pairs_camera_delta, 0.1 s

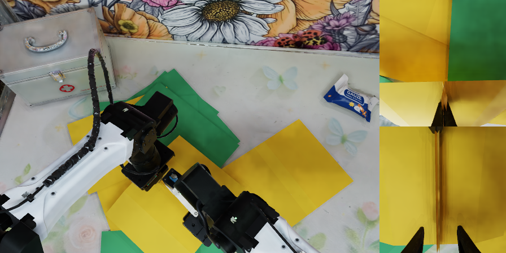R 25 185 657, -21 22 95, 65 -70 30, 41. L -75 120 707, 15 53 84, 65 -69 32, 2. Camera 772, 0 -40 -92

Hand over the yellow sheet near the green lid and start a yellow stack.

R: position x=+25 y=+16 z=-19 rotation rx=-2.2 ry=+2.2 rz=-0.9 grip=+11 | L: position x=+2 y=-1 z=-8 rotation rx=-0.8 ry=+2.9 rz=+1.6 grip=-2
